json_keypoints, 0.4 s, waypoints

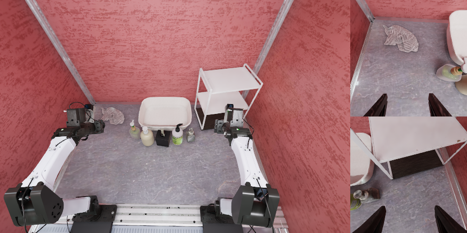R 383 -340 231, 71 -8 -70, -10 -99 1, 70. L 377 336 229, 71 5 -70, 8 -100 0, 56. Camera -110 -89 898, 64 1 -77, 1 -100 0
{"right": {"points": [297.7, -331.1, 315.0, 387.3, -295.2, 230.6, 378.2, -385.3, 231.2]}, "left": {"points": [292.3, 330.0, 313.7, 380.2, 298.3, 229.3, 374.3, 374.2, 229.0]}}

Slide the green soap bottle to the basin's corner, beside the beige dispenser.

{"right": {"points": [288.8, -331.1, 314.4, 378.2, -293.5, 230.6, 371.1, -383.3, 231.1]}, "left": {"points": [292.3, 329.9, 313.3, 379.9, 298.5, 228.5, 373.7, 374.2, 228.2]}}
